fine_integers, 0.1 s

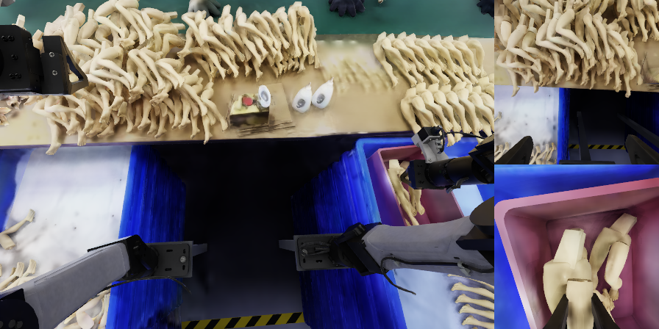R 173 -449 16, 18 -3 -98, -6 -100 1, 20. L 272 278 304, 44 1 -90, 3 -100 0, 92. Camera 39 2 571, 32 -3 -95, -5 -100 2
17278,-44919,1588,31072,-918,2874,2021,27171,27839,30440,-30507,-419,-7165,9200

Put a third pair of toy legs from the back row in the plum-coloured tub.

17042,-44616,20,31324,-1342,2656,720,27169,27833,30457,-30506,-412,-7173,9200
